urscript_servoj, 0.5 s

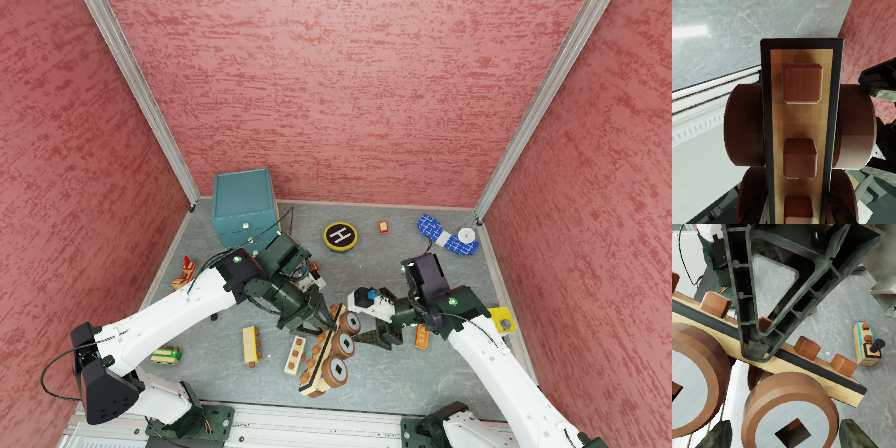R joints 25 66 64 -59 -51 -53, 172 -83 255, -4 82 -57, 100 4 -1, 66. L joints -45 86 83 -60 46 -60, 153 -18 264, -31 -73 -61, 19 -68 71, 31. Camera -78 -48 896, 63 3 -77, 6 -100 1
servoj([0.4321, 1.1464, 1.1100, -1.0231, -0.8818, -0.9328]) # right
rq_move(76) # right
servoj([-0.7873, 1.5073, 1.4559, -1.0538, 0.8075, -1.0448]) # left
rq_move(170) # left

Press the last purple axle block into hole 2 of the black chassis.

servoj([0.2505, 1.1561, 1.2392, -1.3031, -0.9216, -1.1103]) # right
rq_move(53) # right
servoj([-0.8470, 1.7493, 1.8225, -1.3299, 0.5540, -0.8162]) # left
rq_move(255) # left
